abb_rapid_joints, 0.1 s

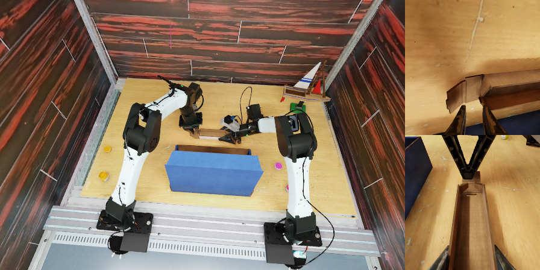R joints 15 135 81 -8 -60 -59, 419 -40 12, -1 89 -45, 100 0 0, 44. L joints -24 135 112 -64 14 -27, 413 81 39, -5 -24 -97, 6 -97 23, 19. Camera -159 16 883, 55 3 -84, 7 -100 1
T_ROB_R: MoveAbsJ [14.8,134.9,81.4,-8.4,-60.0,-58.7], vmax, fine, tool0;
T_ROB_R: g_MoveTo 44.0;
T_ROB_L: MoveAbsJ [-23.7,134.9,112.5,-64.4,13.7,-26.9], vmax, fine, tool0;
T_ROB_L: g_MoveTo 19.4;

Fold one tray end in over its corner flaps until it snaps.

T_ROB_R: g_MoveTo 42.0;
T_ROB_L: MoveAbsJ [-23.3,132.2,112.2,-64.7,13.4,-23.7], vmax, fine, tool0;
T_ROB_L: g_MoveTo 20.2;
